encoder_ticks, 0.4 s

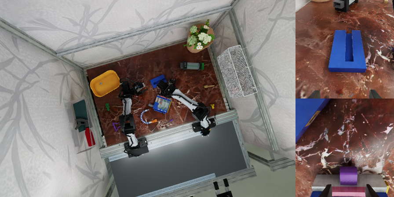R joints 35 126 104 -67 -1 70, 350 -60 63, -1 2 -100, -58 -82 -1, 41. L joints -7 129 80 -5 62 51, 456 96 66, 15 -91 -39, -99 -17 1, 58. Camera 285 116 1378, 5 -1 -100, -27 -96 0
2442,3482,3232,1282,2035,2844,41,1964,3517,2953,1988,2757,2624,58

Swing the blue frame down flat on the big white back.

2448,3489,3206,1312,2035,2846,42,1964,3517,2953,1988,2757,2624,58
